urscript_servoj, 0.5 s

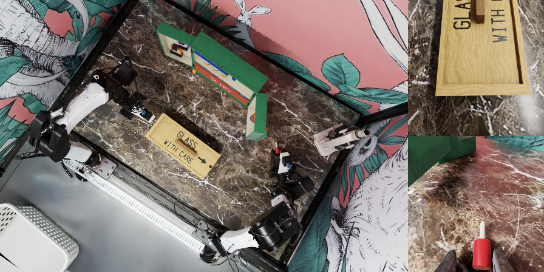R joints -23 122 48 33 -61 -36, 425 -330 14, 69 64 -34, 68 -74 -3, 33. L joints -1 91 63 -62 39 93, 264 188 115, -5 -64 -77, -100 8 0, 0. Camera 203 -116 1229, 10 7 -99, 53 -85 0
servoj([-0.4020, 2.1372, 0.8292, 0.5816, -1.0567, -0.6256]) # right
rq_move(163) # right
servoj([-0.0232, 1.5952, 1.0962, -1.0804, 0.6818, 1.6173]) # left
rq_move(255) # left

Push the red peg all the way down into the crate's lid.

servoj([-0.3919, 2.1465, 0.8467, 0.6121, -1.0263, -0.6038]) # right
rq_move(208) # right
